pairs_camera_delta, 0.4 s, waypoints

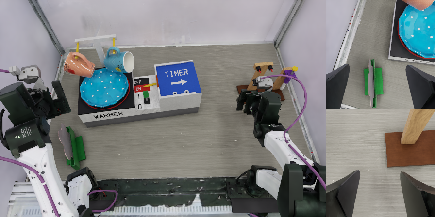R 344 -40 966, -2 -61 79, 100 -3 0, 61. L -364 -18 762, -22 -46 86, 96 -24 12, 87. Camera 938, -3 -51 -86

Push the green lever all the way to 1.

R: position x=+51 y=-34 z=+41 rotation rx=+8.1 ry=-2.5 rz=-2.9 grip=+1 | L: position x=+0 y=+0 z=+0 rotation rx=+0.0 ry=+0.1 rz=+0.0 grip=+1
